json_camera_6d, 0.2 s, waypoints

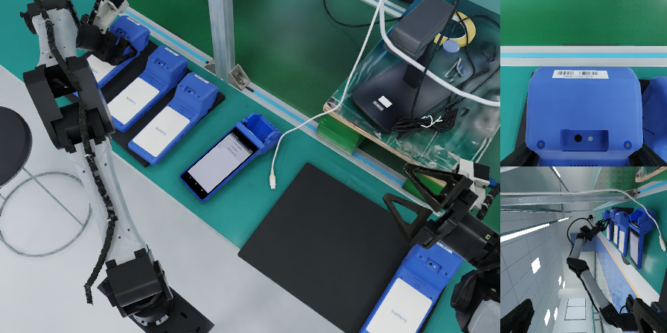R 226 30 643, -72 -61 33, -2 49 87, 93. L -306 -289 1010, 39 -11 91, 79 55 -27, 80. Camera 811, 0 -48 -88
{"right": {"position": [0.226, 0.030, 0.643], "rotation": [0.693, -0.621, 0.366, -0.019, 0.492, 0.870], "gripper": 0.093}, "left": {"position": [-0.306, -0.289, 1.010], "rotation": [0.471, -0.829, -0.302, 0.790, 0.549, -0.275], "gripper": 0.080}}

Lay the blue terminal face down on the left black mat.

{"right": {"position": [0.226, 0.030, 0.643], "rotation": [0.693, -0.621, 0.366, -0.018, 0.492, 0.870], "gripper": 0.093}, "left": {"position": [-0.305, -0.269, 1.034], "rotation": [0.458, -0.851, -0.258, 0.790, 0.522, -0.322], "gripper": 0.093}}
